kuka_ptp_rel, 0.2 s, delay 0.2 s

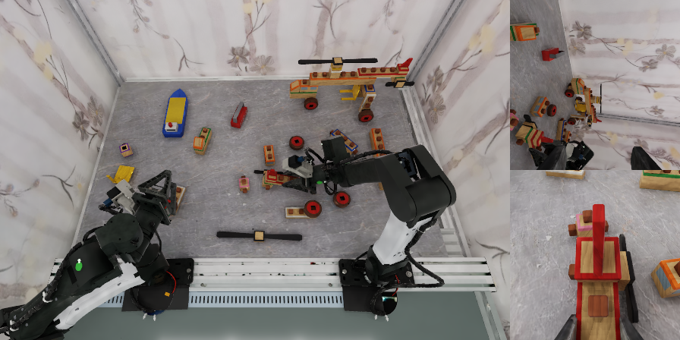R joints 21 103 39 10 -54 -50, 277 -66 40, 6 87 -49, 100 -6 2, 31. L joints -58 5 28 -35 -39 -99, 173 232 253, 95 -28 -15, 14 -4 99, 49. Camera -127 9 879, 47 2 -88, 1 -100 -2

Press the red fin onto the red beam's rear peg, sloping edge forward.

R: PTP_REL {A1 0.12, A2 -0.17, A3 0.10, A4 -0.35, A5 0.34, A6 -0.16}
R: GRIP(0.0)
L: PTP_REL {A1 0.04, A2 0.31, A3 0.06, A4 0.01, A5 -0.05, A6 -0.33}
L: GRIP(49.8)
